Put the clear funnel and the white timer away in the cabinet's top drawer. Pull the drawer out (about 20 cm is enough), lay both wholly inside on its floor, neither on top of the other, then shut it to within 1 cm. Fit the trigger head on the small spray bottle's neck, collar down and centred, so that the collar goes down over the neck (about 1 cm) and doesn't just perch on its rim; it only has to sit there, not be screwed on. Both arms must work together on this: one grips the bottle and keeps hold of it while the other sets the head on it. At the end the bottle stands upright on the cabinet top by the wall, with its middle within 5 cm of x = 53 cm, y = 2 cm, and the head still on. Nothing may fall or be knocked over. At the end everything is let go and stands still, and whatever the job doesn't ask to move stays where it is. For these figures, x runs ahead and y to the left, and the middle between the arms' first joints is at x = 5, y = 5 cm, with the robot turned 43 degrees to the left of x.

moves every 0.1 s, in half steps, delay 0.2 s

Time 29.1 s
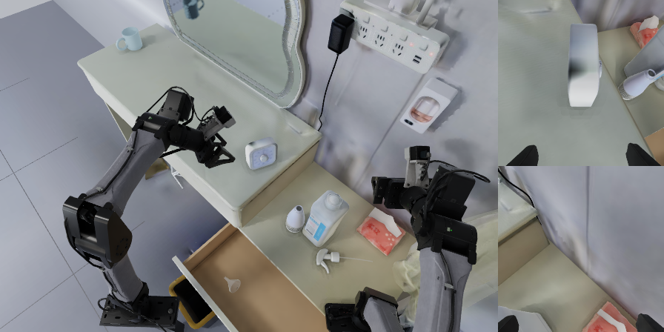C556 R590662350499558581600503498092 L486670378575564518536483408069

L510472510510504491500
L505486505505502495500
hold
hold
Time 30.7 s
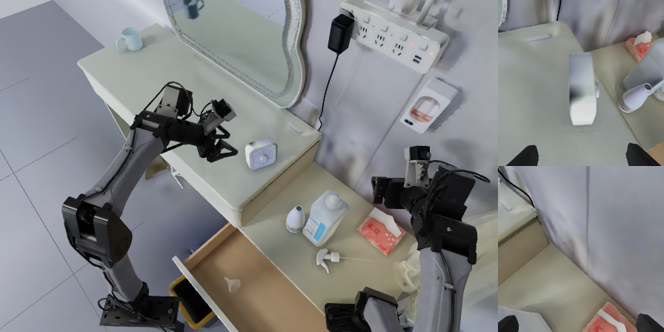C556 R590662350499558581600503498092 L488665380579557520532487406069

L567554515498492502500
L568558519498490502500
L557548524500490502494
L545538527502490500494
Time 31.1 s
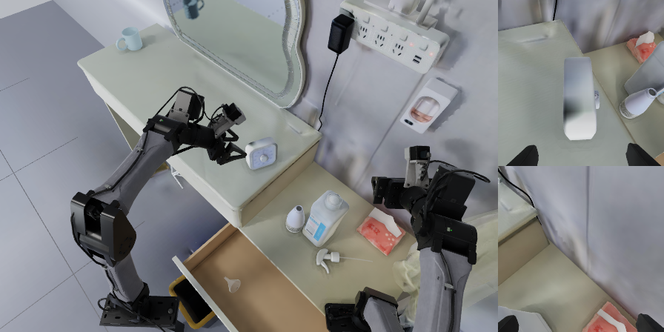C556 R590662350499558581600503498092 L497671381579558519533486406069

L534528523502490500494
L528526516502492500500
L521518510500494502500
L514516507
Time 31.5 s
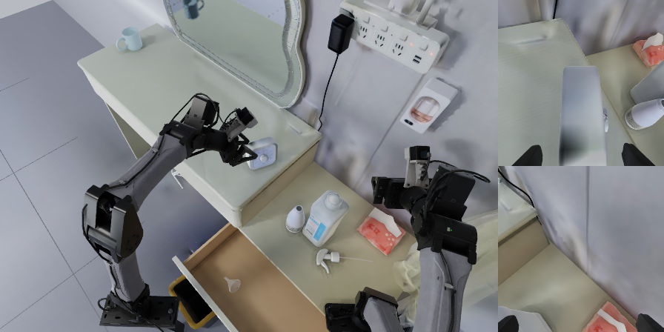C556 R590662350499558581600503498092 L503675383579558521535487407062

L509512504
L507508505
L507504503
L507504503
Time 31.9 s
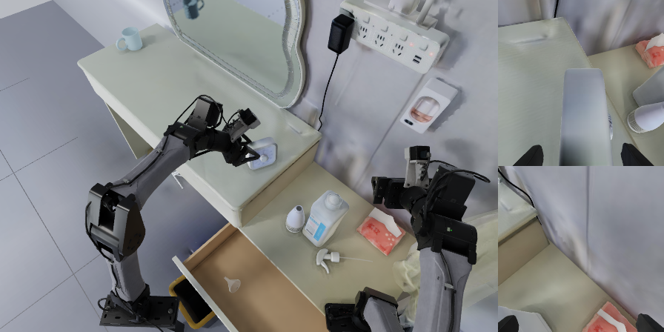C556 R590662350499558581600503498092 L504677384578558522535487407062

L507504503
L504504501
L500504502
L500504500
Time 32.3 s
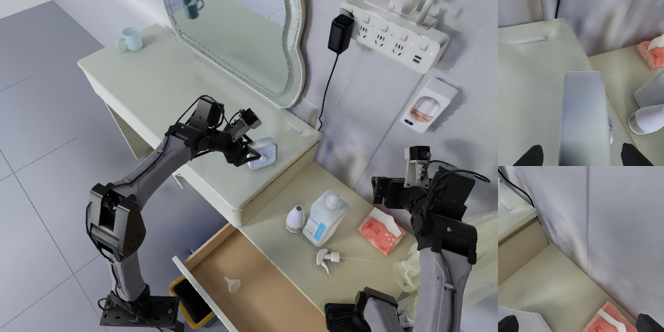C556 R590662350499558581600503498092 L505677384578558523536487408062

L498504500
L500504498
L500504498
L500504498
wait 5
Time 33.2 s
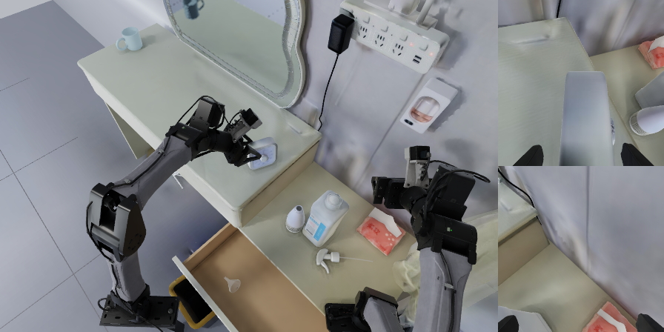C556 R590662350499558581600503498092 L505677384578559523537487408061

L500500500500500500460
L500500500500500500460
L500500500500500500477
L500500500500500500488
L500500500500500500488
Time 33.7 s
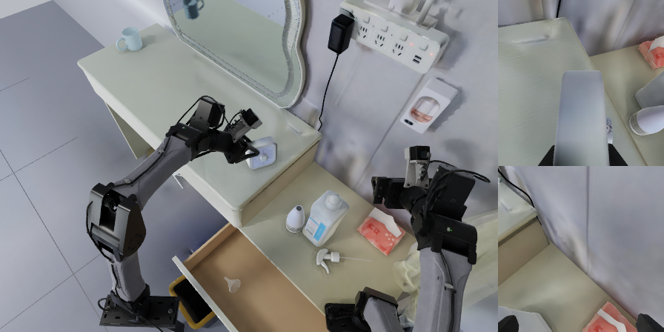C556 R590662350499558581600503498092 L505677384578559523537487408033

L500500500500500500488
L498488498
L493476497
L489446488
L483416479
L495410431502506498490
L507418386503512497490
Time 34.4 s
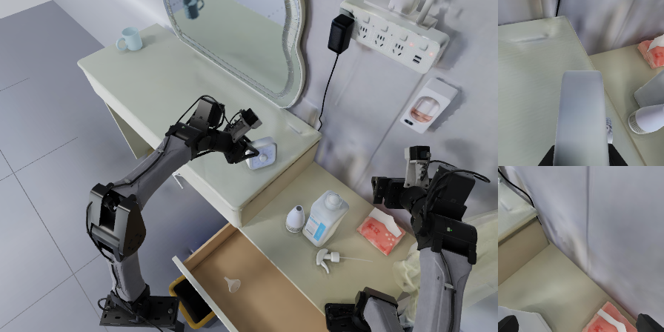C556 R590662350499558581600503498092 L504675383577560522537486408033

L516446338503522497490
L523456314503528495490
L519478323505532493490
L517498340506532490490
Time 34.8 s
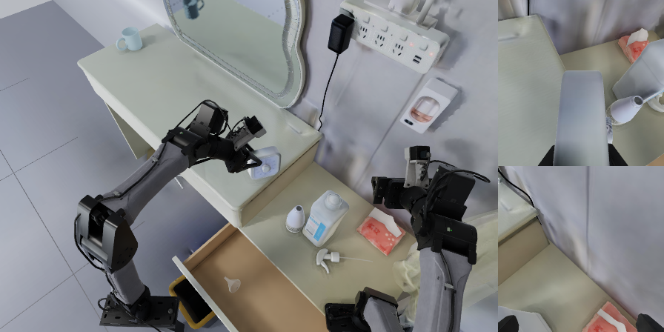C556 R590662350499558581600503498092 L508673364578562513528485405033

L516520355510532490490
L518528363511536487490
L520530370514538482490
L520532381515540478490
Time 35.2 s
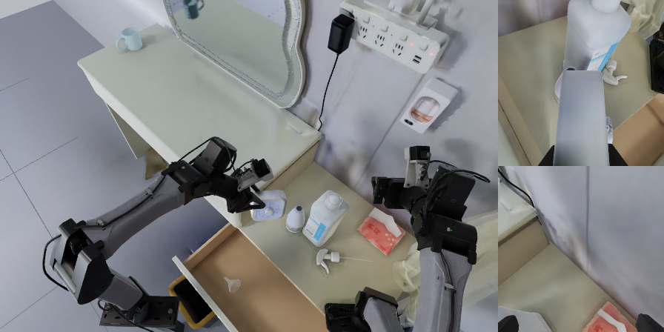C556 R590662350499558581600503498092 L509684337576565497513480403033

L519538385517542476490
L522542388515546474490
L525548394514548472490
L528552399514550470490
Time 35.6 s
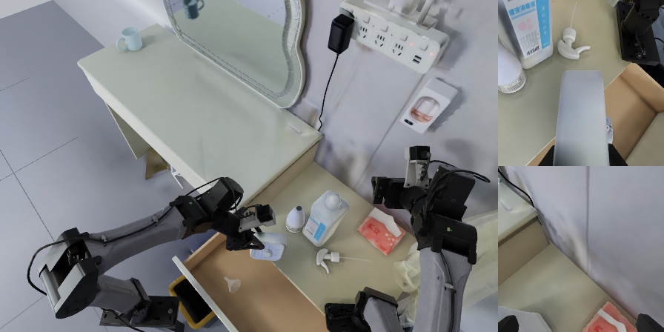C556 R590662350499558581600503498092 L509702316572567482494479402033

L532566407512548471490
L535582412508546473490
L540594425507536476490
L546594434508530473490
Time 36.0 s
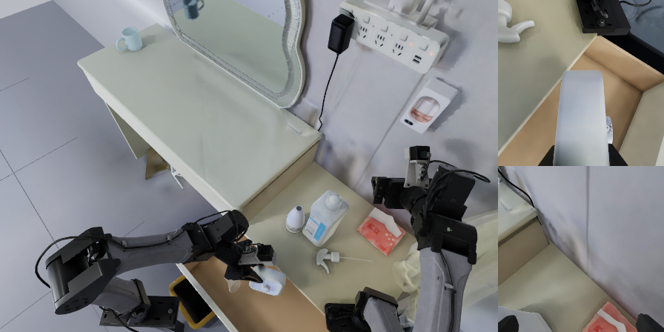C556 R590662350499558581600503498092 L509720299568565466473480406033

L555588455509518469490
L561582470509510467490
L560566492509502467490
L557550506509498469490
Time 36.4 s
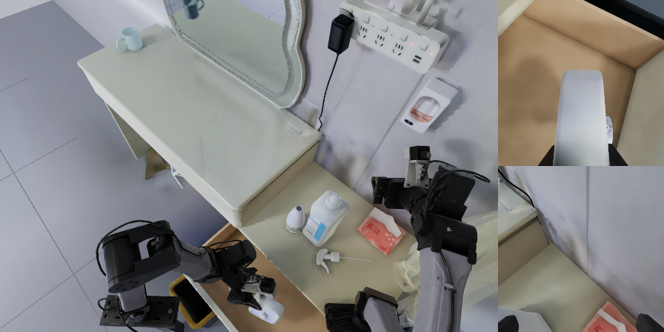C556 R590662350499558581600503498092 L510745287562566457461478411033

L550534513507498470490
L546528514508498473490
L544512513507500476490
L544500514507500478490
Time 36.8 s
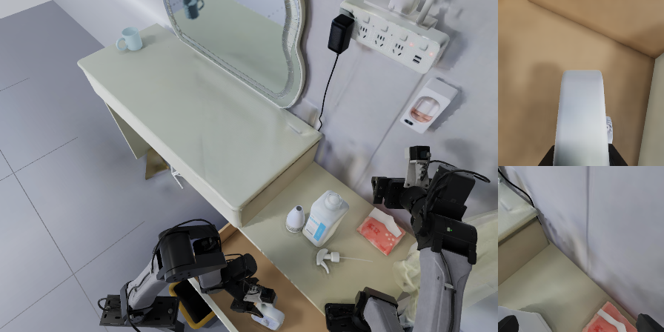C556 R590662350499558581600503498092 L511759286565564458461481410033

L532504513505498487490
L523508509504498491490
L518508508503498495490
L514508509
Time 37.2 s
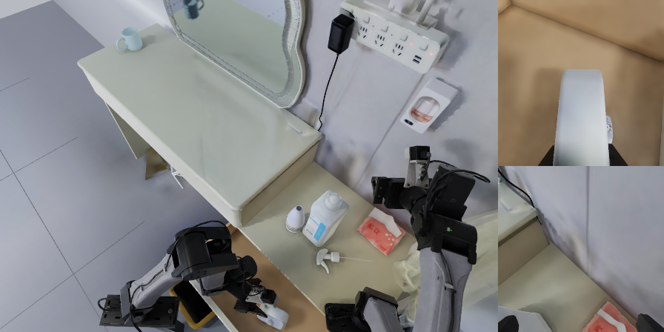C556 R590662350499558581600503498092 L515759287570558459459486410033

L510508508
L508508508
L506508507
L508508506
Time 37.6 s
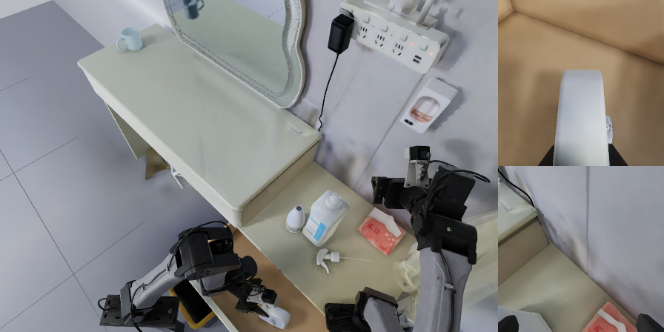C556 R590662350499558581600503498092 L516759287571557459458487410033

L506508507
L501508506
L497508503
L494508501
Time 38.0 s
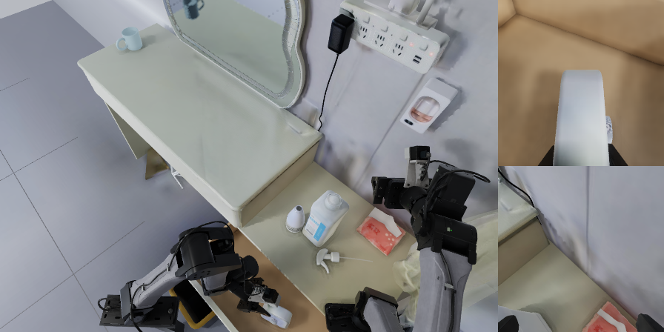C556 R590662350499558581600503498092 L518759288572557460459488410033

L494508499
L494508499
L494508499
L494506499
L494506499
L494506499
L496504499
L496504501
L496504501
L496504501
L496504501
L496504501
L496504501
L496504501
L496504501
L496504501
L496504501500500502540
L496504501500500502540
L500498498498500498527
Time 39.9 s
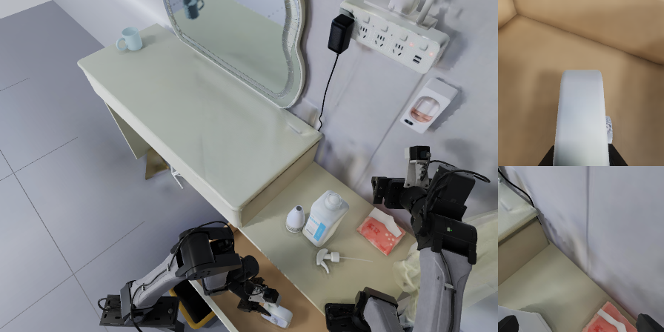C556 R590662350499558581600503498092 L517761288571559461460487409046

L514480499500502490500
L516474498499502486500
L516476498499502486500
L516476498499502488500
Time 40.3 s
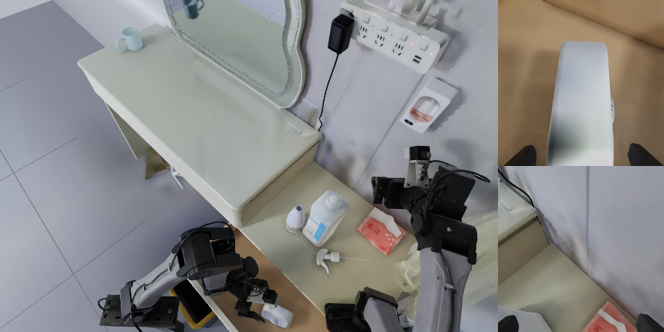C556 R590662350499558581600503498092 L515764288568562461461485409072

L505472503498502490500
L491468506498502492500
L465452518499502494500
L450432532500502492500
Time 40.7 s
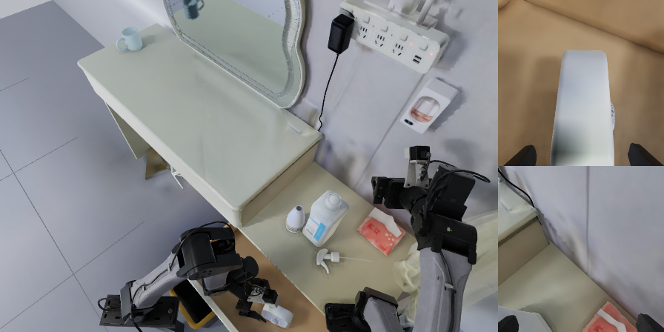C556 R590662350499558581600503498092 L515762288569561460461486409072

L447414530497492505500
L446416516490482521500
L444424486484464545500
L434438470477446563500
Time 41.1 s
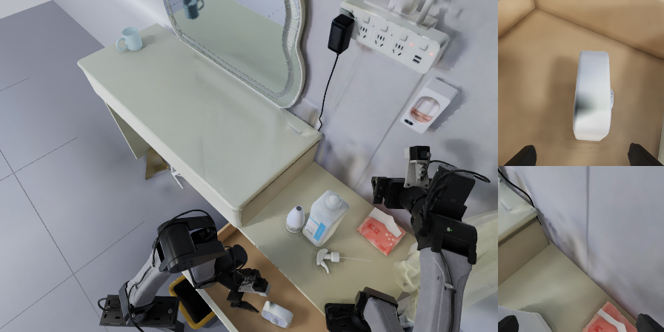C556 R590662350499558581600503498092 L509749295573559465466488407072

L419454451478432575500
L406468446479422581500
L386488442488416581500
L375504446498414580500
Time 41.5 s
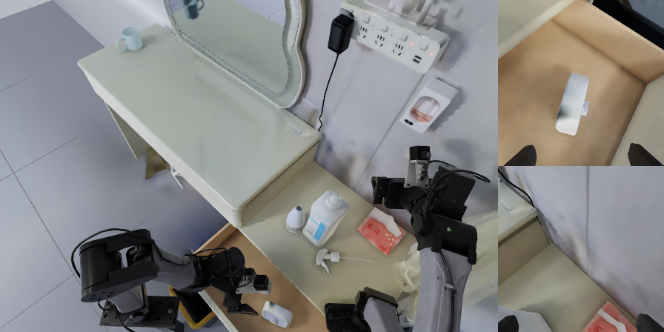C556 R590662350499558581600503498092 L506731286568568475488477404072

L379516454508416572500
L391520463516416560500
L402530477522416544500
L413536487529418530500
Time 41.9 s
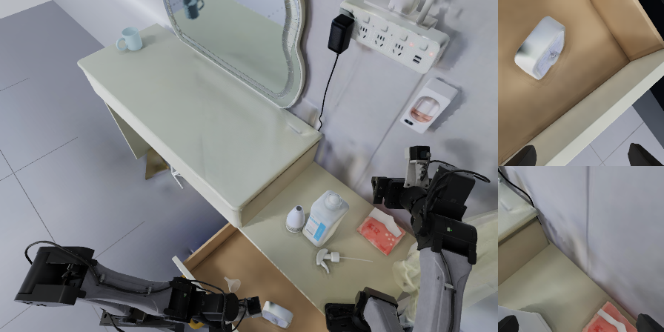C556 R590662350499558581600503498092 L491731269547587488521476405072

L434556501539420510500
L453568509547424491500
L485570526556432465500
L518562535560442439500
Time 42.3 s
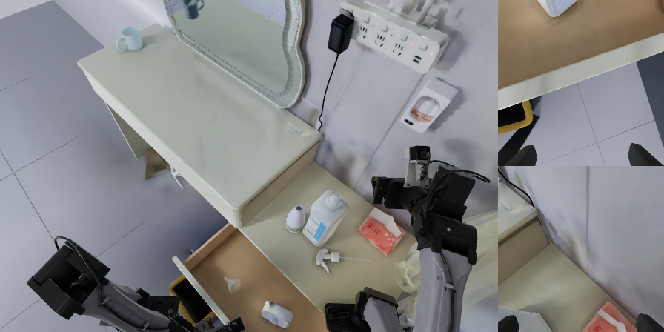C556 R590662350499558581600503498092 L477742261532594513548495413072

R496508493498494492500 L555530543546458432500
R494514483494488483500 L575500542529472438500
R485536460487472462500 L584474546515482449500
R478556439479458443500 L578472556513488466500
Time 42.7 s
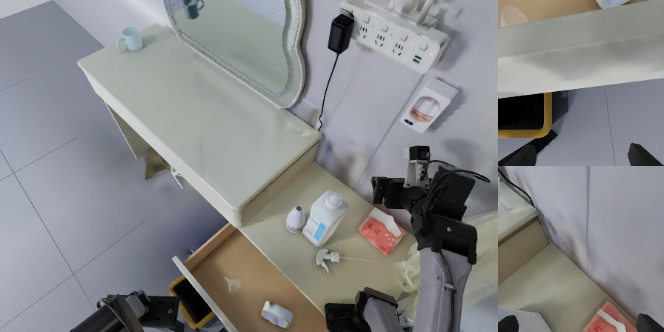C556 R590662350499558581600501500092 L477755265542581542564506424072

R469578419472444431492 L577478575521496475500
R465586411468434423492 L576482589529502481500
R464600406466426424484 L581484596534506480500
R462610404467420426488 L595478612539500475500
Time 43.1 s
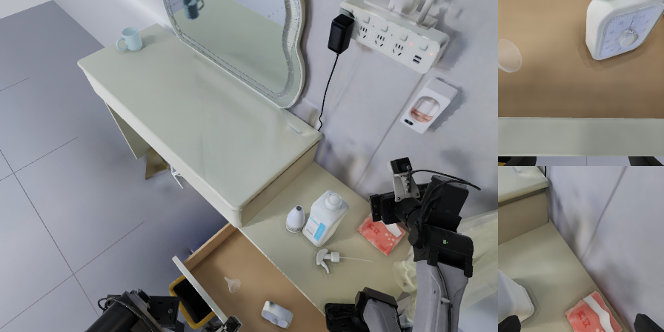C556 R585669341498565576594474524085 L488754271549576542569496427072

R457622403464414432480 L602472614542498470500
R452630404463408437486 L603466612544500469500
R447644414457404448480 L605462607542500468500
R447656420453404457486 L609458602540500468500
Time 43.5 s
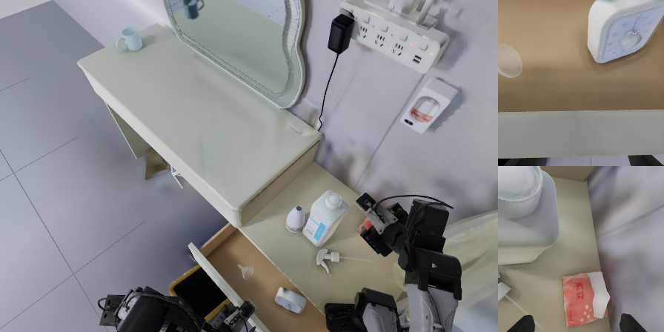C556 R578684328493575566563453561061 L500757286554568548568498427072

R455650436450420470490 L614454597538498467500
R462636451450434479500 L616452593535498465500
R474602469458456485500 L599450574530498471500
R486574485469472491500 L581450559523498474500
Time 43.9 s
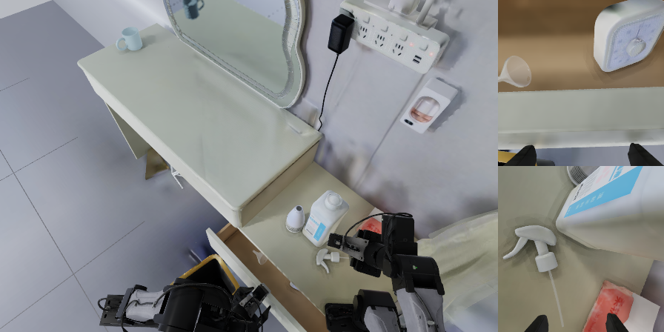C556 R569707319482590540521464591045 L513758300560557556568501426072

R495536495487484495500 L565454543518500480500
R499518496495492495500 L553464535513500485500
R500512492495494497500 L546474532510498490500
R502512489495496497500 L544474531508498490500
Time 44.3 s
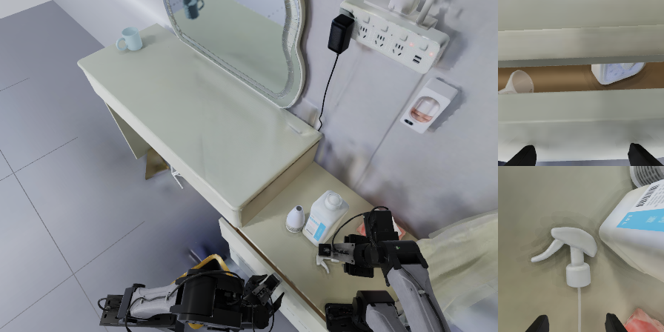C556 R567715318481594527510474596045 L522755307564549559567502426072

R503512487493498497500 L538474524508498488500
R503514487493498497500 L531476518506498490500
R503512487493498497500 L523478511506498490500
R502508489494498499500 L519480510506496490500
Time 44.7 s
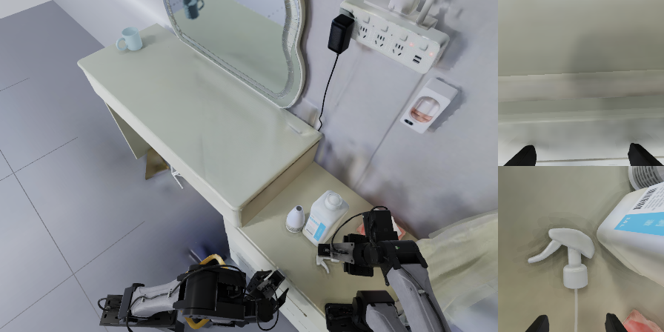C556 R567715318481594527509474596045 L525754310564548560567502426072

R500504492 L519480510506496490500
R500504492 L519480510506496490500
R499502494 L519480510504496491500
R499502496 L514480509504496491500
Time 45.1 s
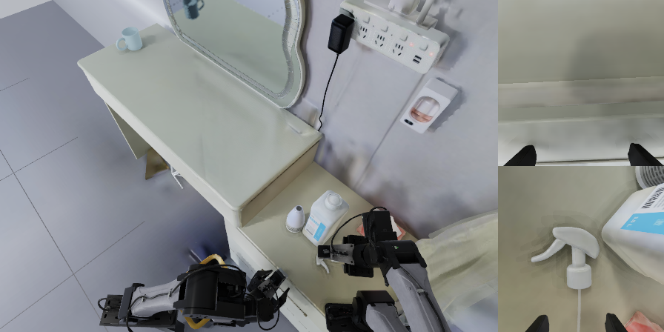C556 R567716318481595526507475596045 L525754310564548560567502426072

R499502496 L514482509504496491500
R499502496 L514482509504496491500
R499500496 L514482509504496491500
L514482509502496491500
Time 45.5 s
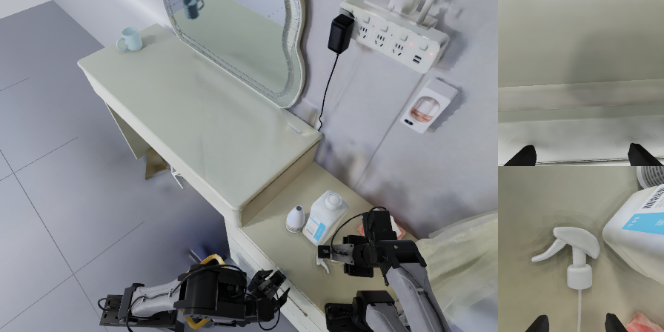C556 R567716318481595526507475597045 L525754310565548560567503426072

L514480509502496491500
L514480509502496491500
L514482509502496491500
L514480509502496491500
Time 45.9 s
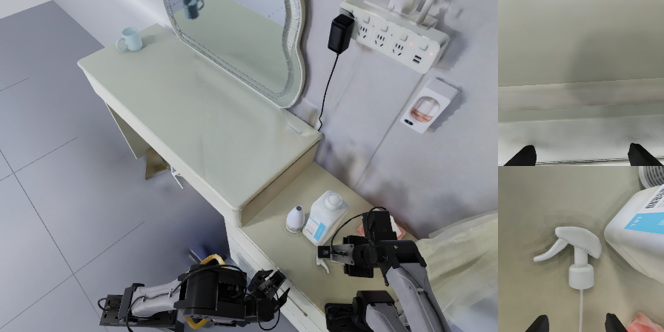C556 R567716317481595525507476597045 L525754310565548560567503426072

L514480509502496491500
R497510505 L506476501502496491500
R496520509 L498472492502496491500
R491542516 L476454477504498489500
R486556530 L451434464504498489500
R487554540508500500500 L432394483505506487500
R486544546513500501500 L432362509509510484500
